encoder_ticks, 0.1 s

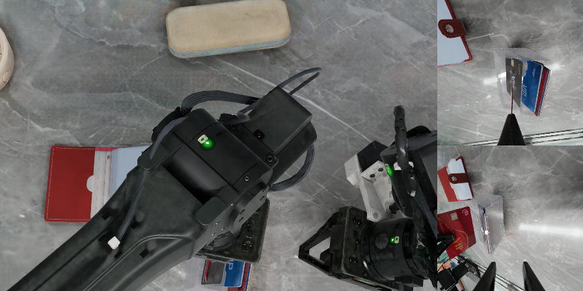R joints 23 82 53 -38 -28 41, 258 -117 104, 12 56 -82, -20 -80 -57, 31. L joints -47 124 114 -80 0 -33, 282 -1 114, -1 0 -100, -26 -97 0, 0. Camera 156 1 752, 34 -2 -94, -6 -100 0
2304,2979,2648,1614,1729,2518,31,1510,3454,3341,1135,2050,1677,0

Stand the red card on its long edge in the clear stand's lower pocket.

2304,2979,2648,1614,1729,2518,30,1508,3479,3347,1140,2034,1669,0
